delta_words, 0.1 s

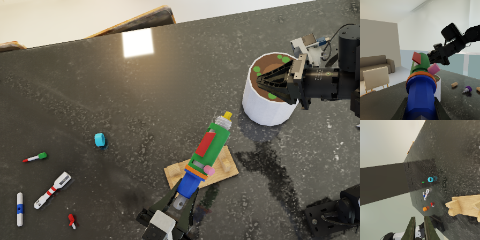R 125 571 317, -87 40 29, 37 91 -17, 13. L -33 559 99, 51 -24 83, 86 4 -51, 30. Camera 844, -8 92 38, 100 8 0

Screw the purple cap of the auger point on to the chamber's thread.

R right 76 down 21 away 60 tipnear 4 cw 23 tipright 12 open 40 L left 6 near 3 tipnear 14 cw 8 tipright 22 close 30
